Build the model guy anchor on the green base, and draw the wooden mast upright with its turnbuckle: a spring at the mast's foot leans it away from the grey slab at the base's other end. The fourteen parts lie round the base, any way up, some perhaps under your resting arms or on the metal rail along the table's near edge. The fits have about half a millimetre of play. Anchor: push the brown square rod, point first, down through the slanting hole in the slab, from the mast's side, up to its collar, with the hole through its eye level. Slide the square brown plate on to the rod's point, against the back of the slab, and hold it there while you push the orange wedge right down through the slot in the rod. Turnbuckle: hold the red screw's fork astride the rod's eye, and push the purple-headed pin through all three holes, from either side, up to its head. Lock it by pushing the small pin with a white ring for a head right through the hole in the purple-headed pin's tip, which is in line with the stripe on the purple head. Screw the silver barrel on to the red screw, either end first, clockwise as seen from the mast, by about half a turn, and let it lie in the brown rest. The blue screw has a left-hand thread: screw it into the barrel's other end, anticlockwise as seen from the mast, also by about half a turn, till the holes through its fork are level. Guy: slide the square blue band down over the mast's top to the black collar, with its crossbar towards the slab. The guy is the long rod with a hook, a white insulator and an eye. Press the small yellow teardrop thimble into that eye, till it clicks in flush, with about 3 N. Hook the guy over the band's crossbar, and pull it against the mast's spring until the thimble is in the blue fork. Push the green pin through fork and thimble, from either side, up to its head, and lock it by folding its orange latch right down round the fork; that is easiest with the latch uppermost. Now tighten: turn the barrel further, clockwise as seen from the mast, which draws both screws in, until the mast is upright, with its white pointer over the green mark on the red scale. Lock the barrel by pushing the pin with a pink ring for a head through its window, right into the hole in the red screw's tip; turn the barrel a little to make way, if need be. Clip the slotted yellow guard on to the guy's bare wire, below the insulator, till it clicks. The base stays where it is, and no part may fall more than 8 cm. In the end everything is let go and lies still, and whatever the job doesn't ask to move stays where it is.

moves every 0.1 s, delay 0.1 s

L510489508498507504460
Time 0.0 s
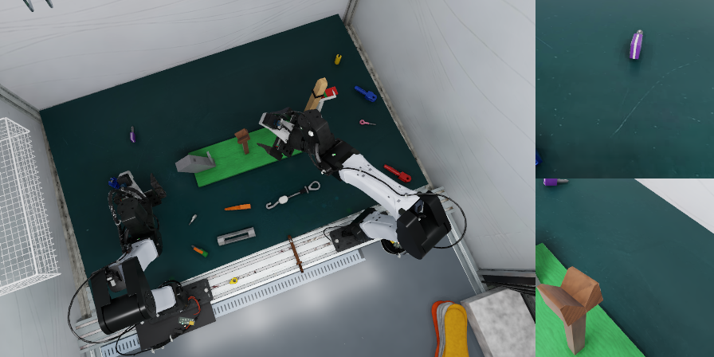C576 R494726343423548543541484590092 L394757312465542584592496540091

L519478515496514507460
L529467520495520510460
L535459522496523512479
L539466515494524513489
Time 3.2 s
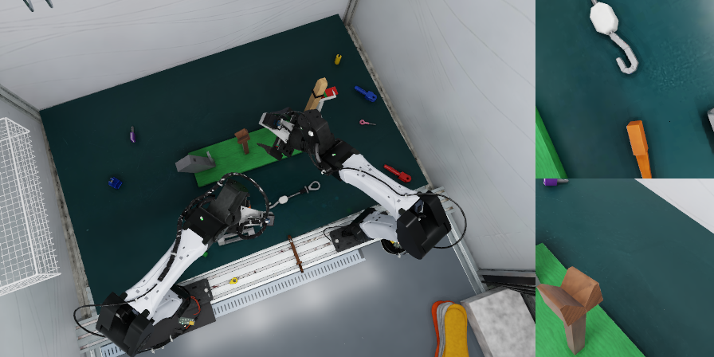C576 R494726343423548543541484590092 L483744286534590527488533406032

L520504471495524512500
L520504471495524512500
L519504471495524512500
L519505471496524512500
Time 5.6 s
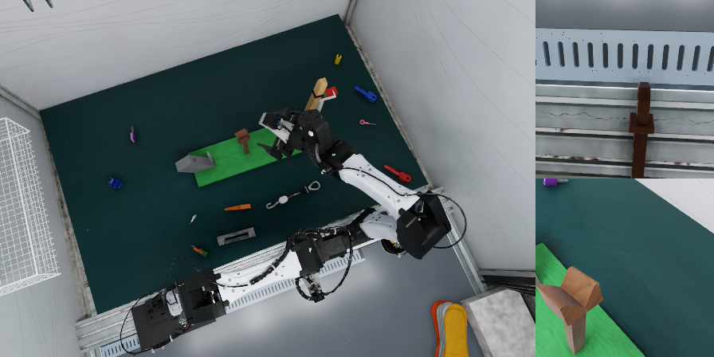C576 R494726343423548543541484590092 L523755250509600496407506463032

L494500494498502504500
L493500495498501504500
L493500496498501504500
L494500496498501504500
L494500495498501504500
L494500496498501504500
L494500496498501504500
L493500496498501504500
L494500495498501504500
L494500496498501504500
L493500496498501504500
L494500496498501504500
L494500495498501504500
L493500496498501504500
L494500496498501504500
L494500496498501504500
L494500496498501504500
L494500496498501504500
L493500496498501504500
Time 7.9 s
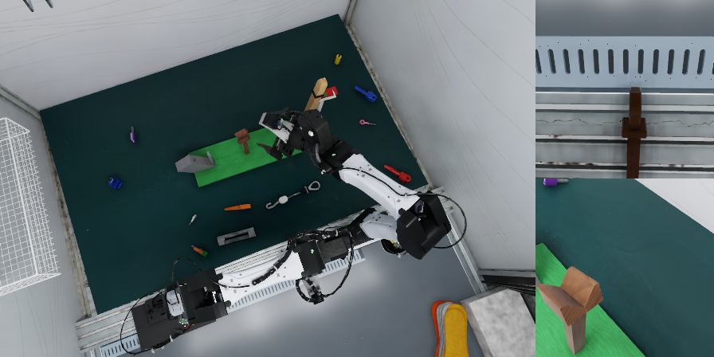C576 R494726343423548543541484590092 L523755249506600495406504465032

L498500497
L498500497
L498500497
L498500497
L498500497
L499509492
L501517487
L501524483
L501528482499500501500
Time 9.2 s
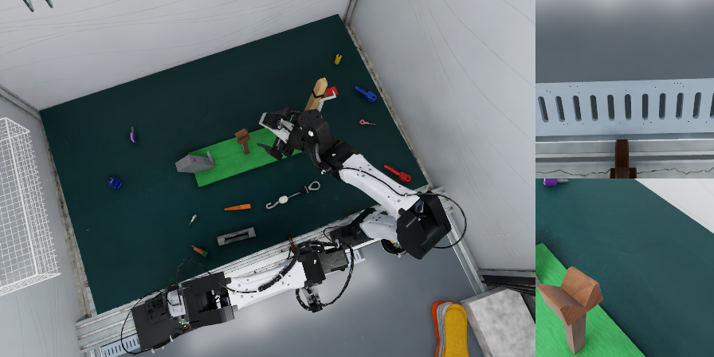C576 R494726343423548543541484590092 L523763244504600494405502467032

L500517498
L500515498
L499514497
L499514497
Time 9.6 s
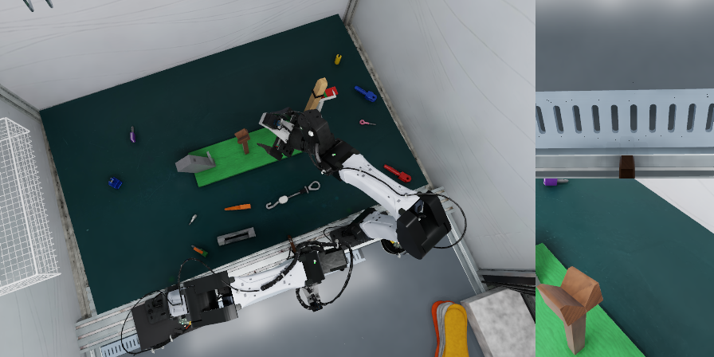C576 R494726343423548543541484590092 L524766244505600494406503467032

L498514497
L498511497
L497509498
L497506498
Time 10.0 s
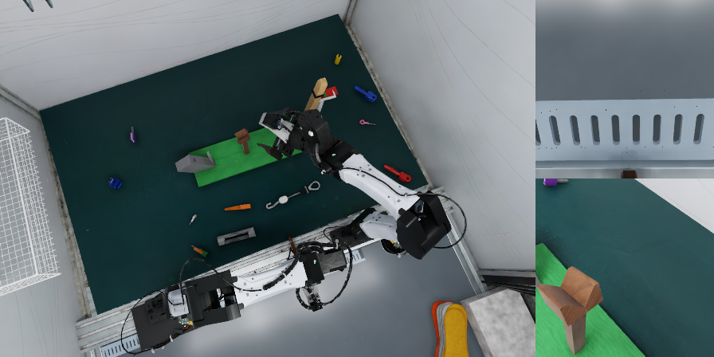C576 R494726343423548543541484590092 L524768244505600494406503467032

L497506497
L496506497
L496506497
L496506497
L496506497
L496506497
L497504498
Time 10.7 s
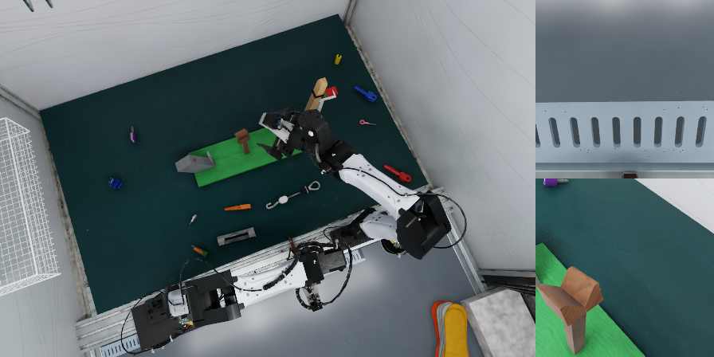C576 R494726343423548543541484590092 L524769243505600494406503467032

L498503498
L498503498
L498503498
L498503498
L498503498
L498503498
L499502499
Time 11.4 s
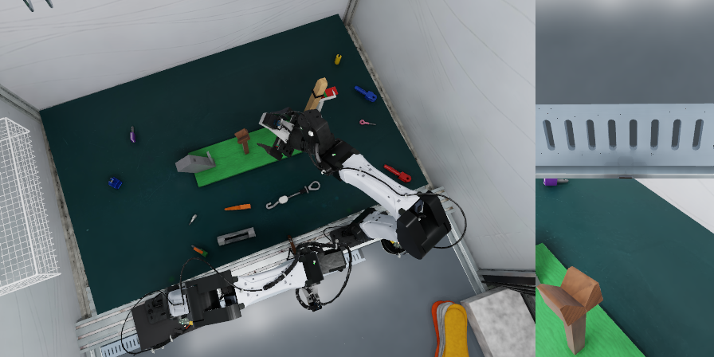C576 R494726343423548543541484590092 L523769243505600494406503466032

hold
hold
hold
L500501499499500500468
L500501499499500500468
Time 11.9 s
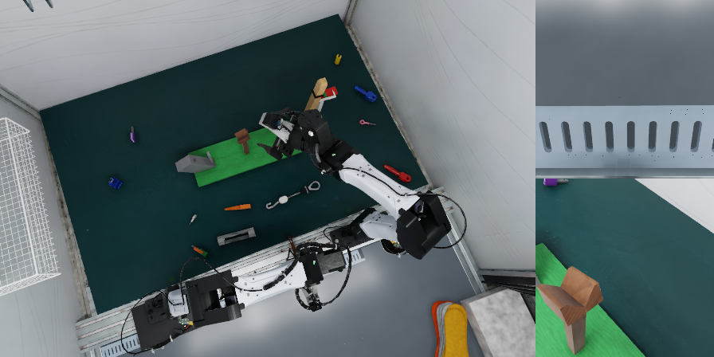C576 R494726343423548543541484590092 L523770243505600494406502466021

L500501499499500500489
L499501499499500500493
L499501499499500501493
L499501499499500501493
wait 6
L499485499
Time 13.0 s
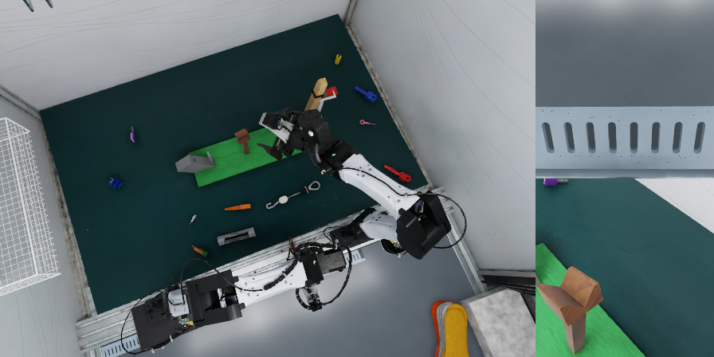C576 R494726343423548543541484590092 L524770243505600494406503466008

L499470499
L499471499
L501475501
L500483502502500498493
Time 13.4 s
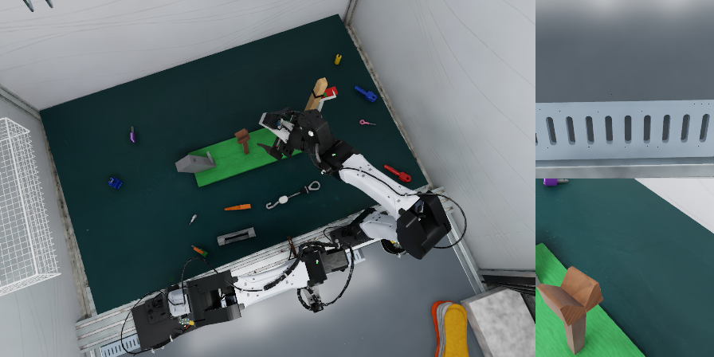C576 R494726343423548543541484590092 L523766242502600491406499466008

L501485503502500497493
L503485504503500496493
L504485504503500496493
L504485504503500496493
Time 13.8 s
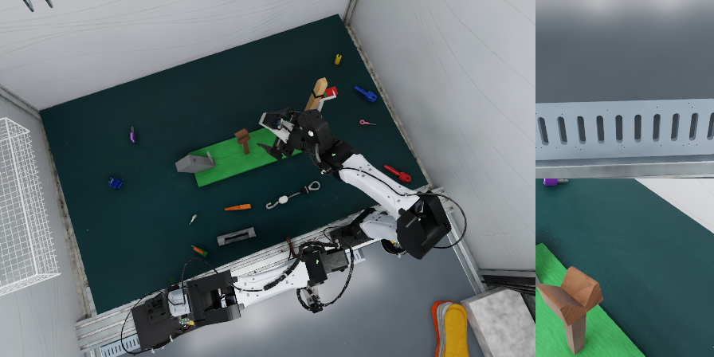C576 R494726343423548543541484590092 L522766242501600491406497466008

L504485504503500496493
L504485504503500495493
L505485504503500495493
L505486504503500495493
L505486504503500495493
L505485504503500495493
L504486504503500496493
L505485504503500495493
L505486504503500495493
L504486504503500496493
L505486504503500495493
L505486504503500495493
L505486504503500495493
L505486504503500495493
L504486504503500495493
L504486504503500496493
L504488504503500496493
L503492504503500497493
L503493504502500498493
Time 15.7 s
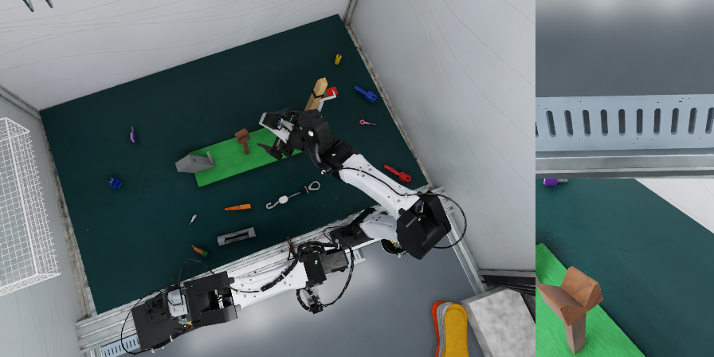C576 R494726343423548543541484590092 L523764242503600491406499466008

L503493504502500498493
L498488517502495497493
L494483529501490496493
L489478540500486495493
L491479533500488495493
L489479529499488495493
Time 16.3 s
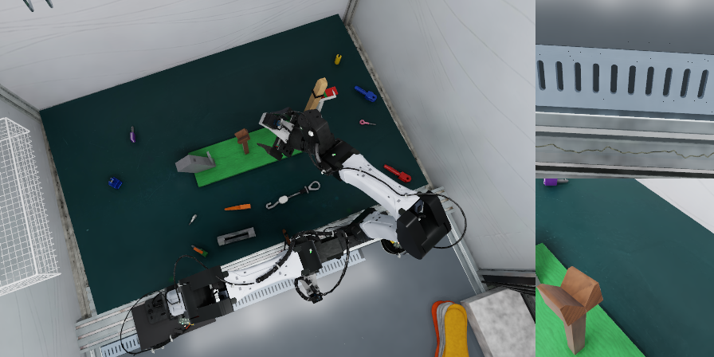C576 R494726343423548543541484590092 L520762250505599492410501457008

L488479528498488495493
L485478532498486495493
L488481526499489496493
L486480527499488496493
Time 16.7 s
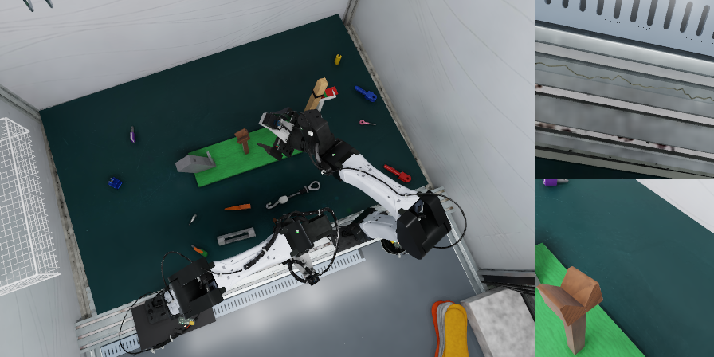C576 R494726343423548543541484590092 L516757260510599491417503445008

L485478526498488495493
L482476530498486494493
L486479524499489495493
L485479524499489494493
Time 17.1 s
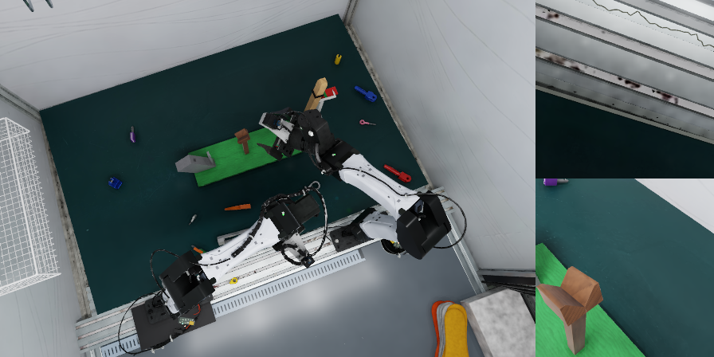C576 R494726343423548543541484590092 L510753269513599490425504434008

L483478523499488494493
L479477526498486493493
L474474531498483493493
L474473532499483493493
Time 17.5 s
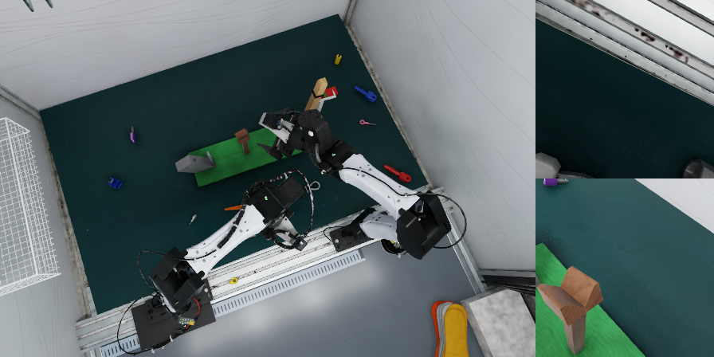C576 R494726343423548543541484590092 L504749278519598491435505424008

L477475527499484493493
L476475525498484492493
L475475525498483492493
L478476524499485492493
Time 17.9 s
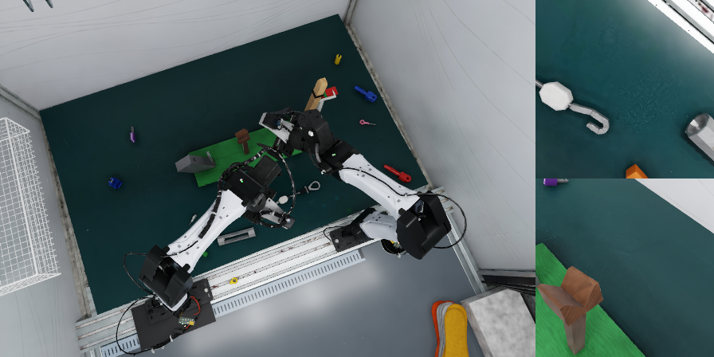C576 R494726343423548543541484590092 L494743288525597493451506413008

L478476525499484492493
L479476526499483491493
L483478522499485492493
L482479525499484492493
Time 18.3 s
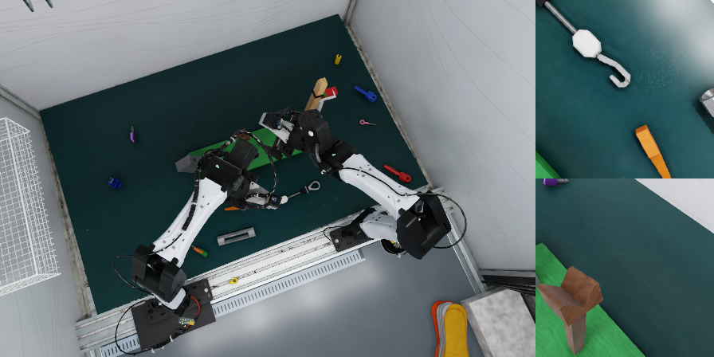C576 R494726343423548543541484590092 L486738297532595496468507405008

L483479527499482491493
L487483524499485492493
L486487528498483492493
L487489531497482492493
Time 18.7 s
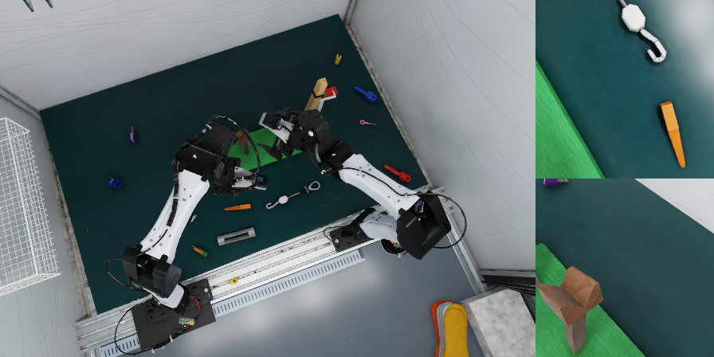C576 R494726343423548543541484590092 L479732305538592503486509401008

L491494528496485492493
L489496533496483492493
L489497535496482492493
L492497531497485493493
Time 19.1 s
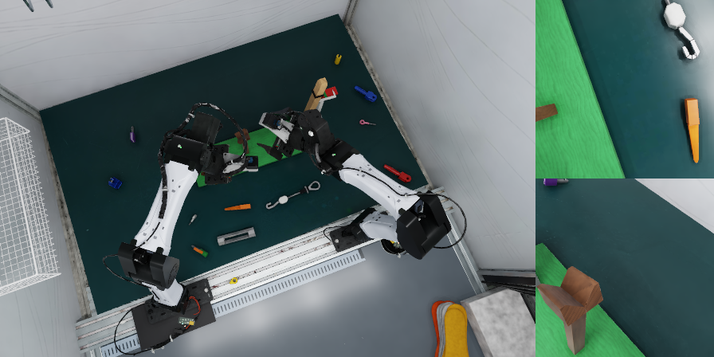C576 R494726343423548543541484590092 L474728314543590508504507400008

R497508488503497499500 L491498532498485493493
R493517476507494498500 L491499532498485492493
R491522467509492498500 L491499534498484492493
R487517466513491499500 L492501535498485492493
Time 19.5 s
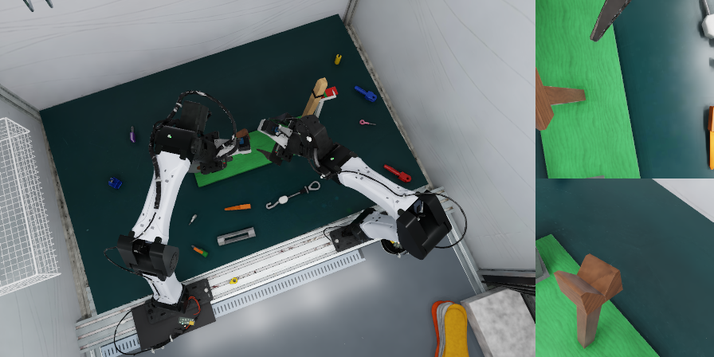C576 R493732338423549540536483591092 L470726323546588514520505402008

R484507470517491501500 L494503535499487493493
R483502475517492503500 L497504532499489493493
R477501479518491504500 L502508529500493495493
R471500483519491504500 L506512527501496496493
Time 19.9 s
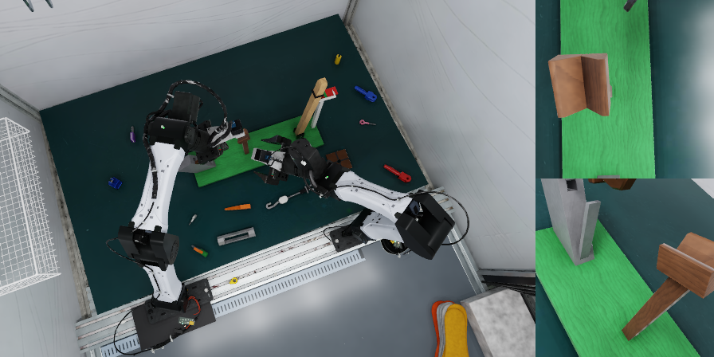C576 R488740326420548535524472593092 L467727331547586517533501406008

R470499487517492504500 L508512524502498497493
R468506491517493502500 L507509518502499497493
R468508496517495502500 L505505514502500497493
R468509497517495502500 L504502512503500497493
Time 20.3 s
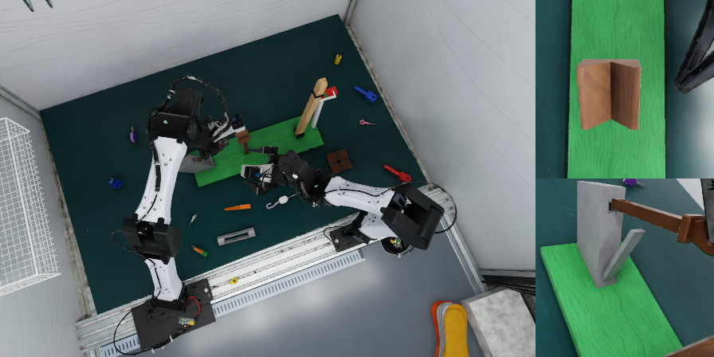C576 R479743320416543533514460590092 L467729335548586518536499407008

R476503499514497502500 L504501511503500498493
R480496501513498504500 L505503510502500498493
R482494502513499504500 L504503510502500498493
R483497501511499503500 L503503511502500498493
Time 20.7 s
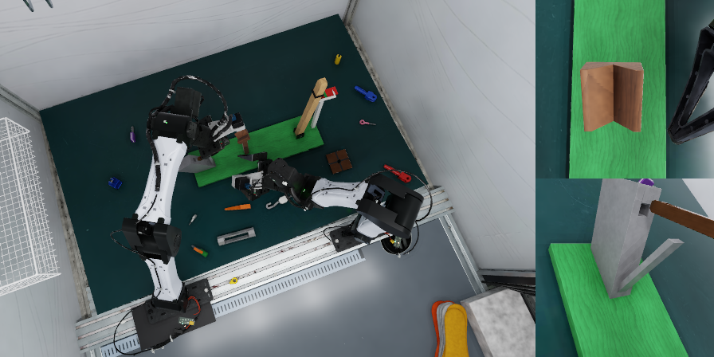C576 R473749318415542533508450586092 L467729335548586518536500407008

R485499501510499502500 L503503510502500498493
R487497502509499503500 L503504510502501498493
R488494502507499503500 L504504509
R489495501506499503500 L504504509
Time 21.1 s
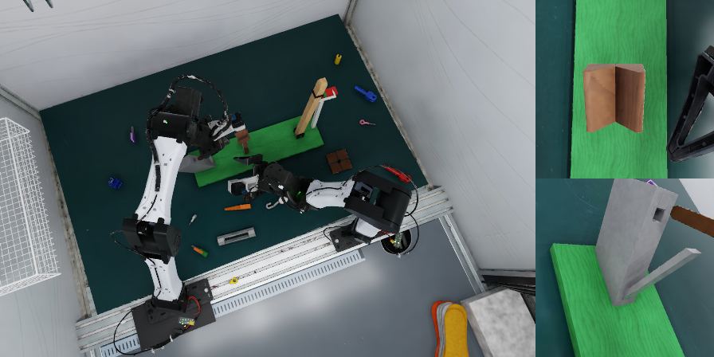C576 R470752318415540534506444582092 L467729335548586519536500407008

R489495501506499503500 L504504509
R488497500506499502500 L503505509
R489499500506500501500 L504505509
R491496500505500502500 L504505508
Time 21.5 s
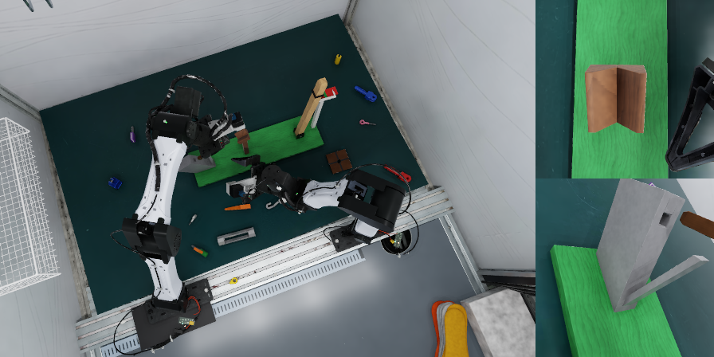C576 R468753317414539534505441580092 L467729335548586519536500407008

R493494501504500502500 L504505508
R494494502503501503500 L503505508
R495494502502501502500 L503505508
R495495502 L504505508
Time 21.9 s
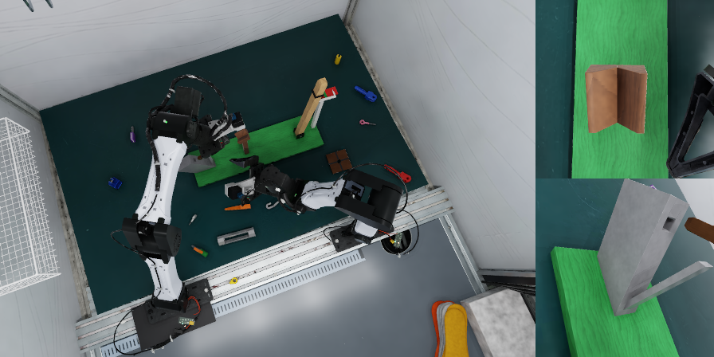C576 R467753317414538535504439579092 L467729336548586519536500407008

R495495501 L504505508
R495495501 L504505508
R495495501 L503505508
R495496501 L503505508
R495496501 L503504508
R496497501 L503502508
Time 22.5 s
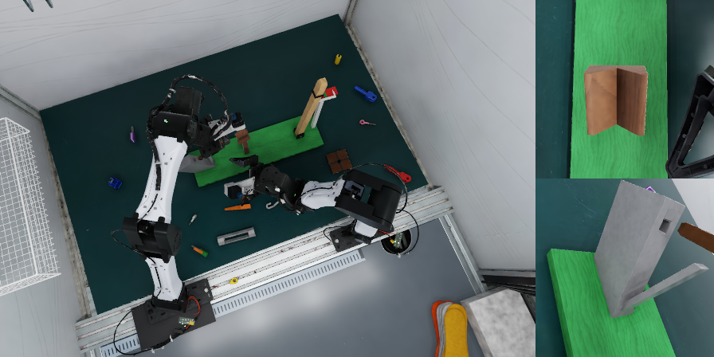C576 R467753317414538535505438579092 L468729336548586518536499407008

R497498500 L503502508
R497498500 L503502507
R497498500 L503502507
R497498500 L503502507
R497499500 L503502507
R498499501 L503502507
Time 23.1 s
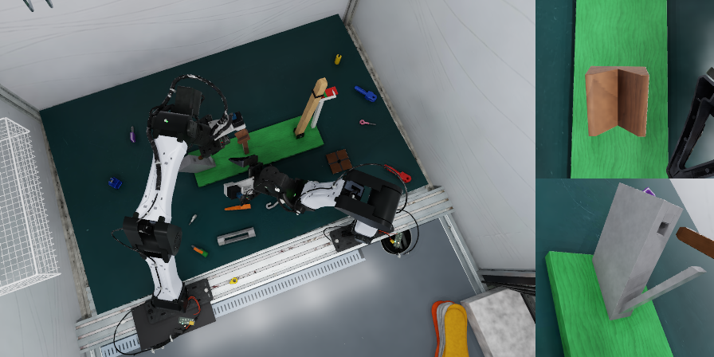C576 R467752317414537535505438578092 L468729336548586518536500407008

L502502507
L502502506
L502501505
L502500503
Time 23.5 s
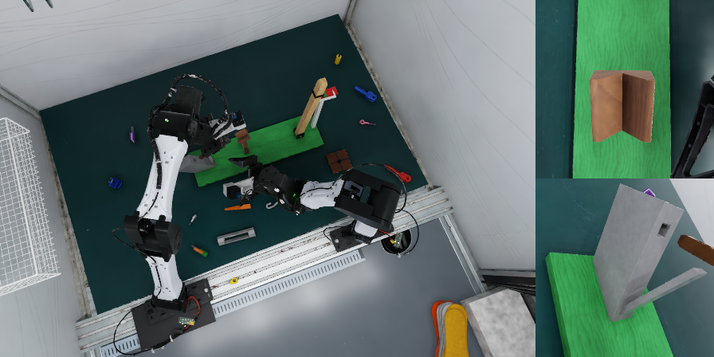C576 R466752317414537535505438578092 L468730337549585519536500407008

L501500503
L500500503
L500500503
L501500503
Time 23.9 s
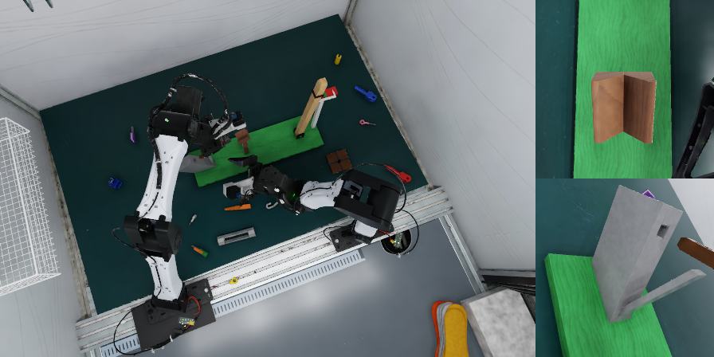C576 R466752317414537535506438578092 L468730337549585519536500407008

L501500502
L501501502
L501501502
L501501502
L498501502502500499493
L494501502502499498493
L493503500
L490502498
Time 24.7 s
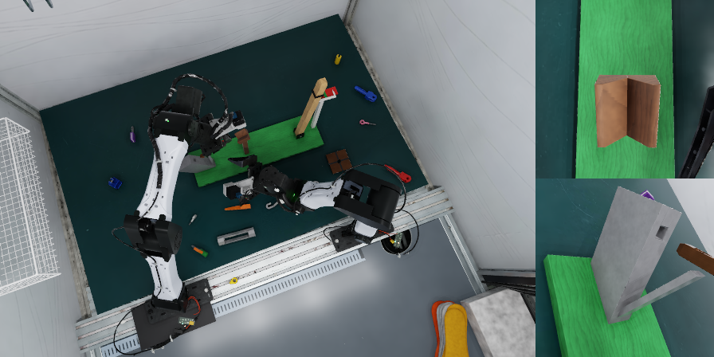C576 R466752317414537535506438578092 L468731337550585519536500407008

L490498498
L491496497504500500493
L492495495504501500493
L494494495504501500493
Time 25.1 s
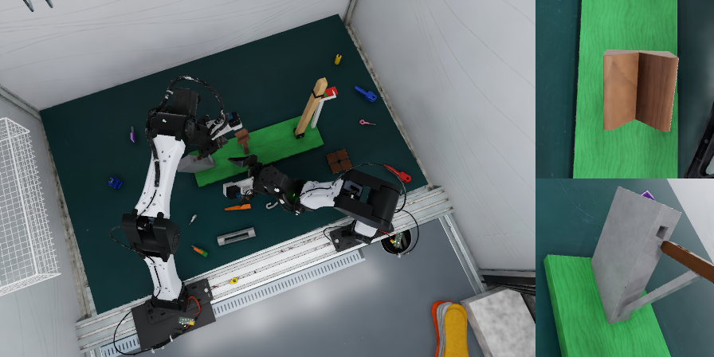C576 R466752317414537535506438578092 L465734337550585519537499407008

L495493496503501499493
L496493497503501499493
L497492497503501499493
L497492497503501500493
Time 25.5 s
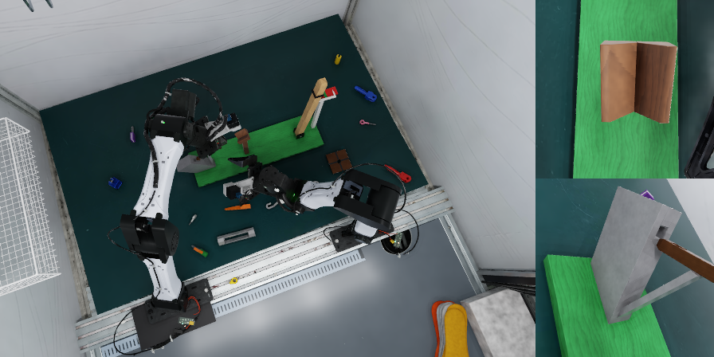C576 R466752317414537535506438578092 L465734337550584519537499407008

L498492497
L497492497
L497492497
L497492497
L497492497
L498492497
L498492497
L498492498
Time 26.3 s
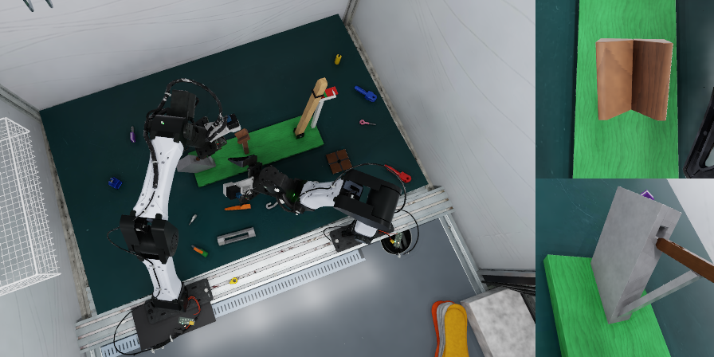C576 R466752317414537535506438578092 L465734337550584519536500407008

L498492499
L498493499
L498493499
L498493499
L498493499
L498493499
L499493499
L499495500
